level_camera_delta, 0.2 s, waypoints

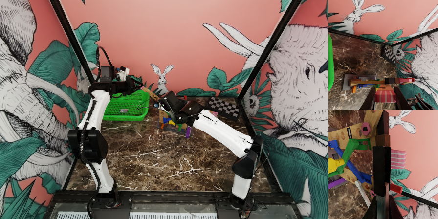R 77 563 502, 10 55 83, 20 -83 53, 15. L -129 537 615, 74 41 53, 57 -80 -18, 26. Camera 879, 1 77 64, 100 -1 0

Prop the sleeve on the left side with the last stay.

R500500500500500500485 L497505502498501495474
